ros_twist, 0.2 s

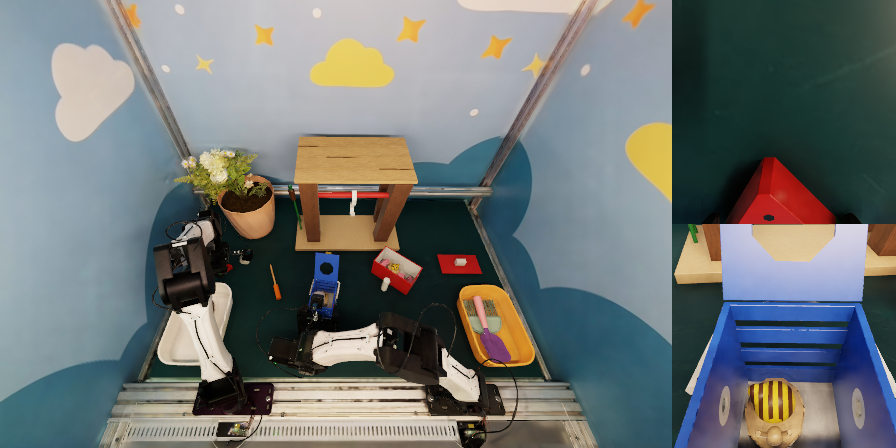R 233 81 70, 92 -15 -37, -15 -99 3, 74. L 399 447 15, 2 12 -99, -98 -17 -4, 55. Camera -105 57 884, 64 -2 -77, 0 -100 2

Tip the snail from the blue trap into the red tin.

right_twist: {linear: {x: -0.001, y: -0.001, z: -0.003}, angular: {x: 0.00, y: 0.00, z: 0.00}}
right_gripper: {position: 0.057}
left_twist: {linear: {x: 0.000, y: 0.000, z: 0.000}, angular: {x: 0.00, y: 0.00, z: 0.00}}
left_gripper: {position: 0.037}
